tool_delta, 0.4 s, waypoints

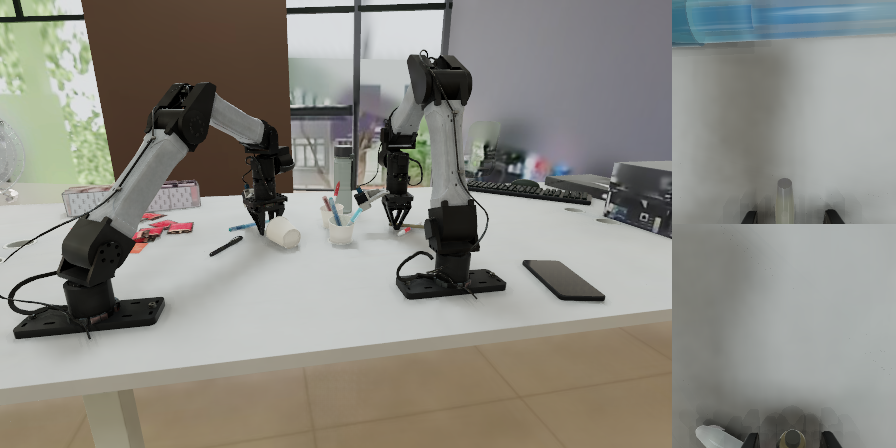R 164 309 964, 0 100 -1, -11 1 99, 32. L -186 315 937, 1 100 2, 78 -2 62, 34. Camera 329, 0 31 95, 100 0 0

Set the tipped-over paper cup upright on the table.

R501501498499500500499 L503496509501500499466
